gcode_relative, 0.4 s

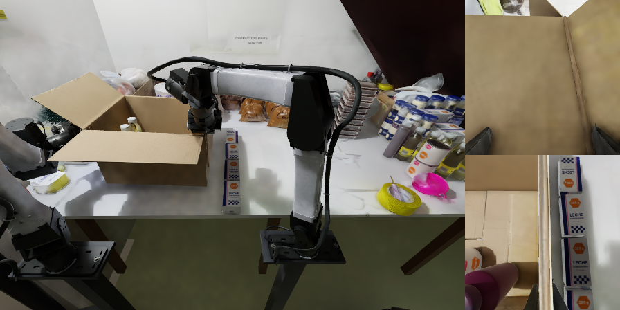R 307 -54 219, 58 -3 -82, -6 -100 0, 9. L 360 326 211, 76 -65 3, -2 1 100, 91. Camera -271 -99 557, 79 -6 -60, -6 -100 1

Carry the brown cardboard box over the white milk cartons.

T1 G91 G1 X-1.6 Y-0.1 Z-25.4 A-0.5 B1.0 C0.4 S0.0
T2 G91 G1 X4.3 Y6.7 Z-20.4 A-0.6 B0.7 C1.9 S91.8
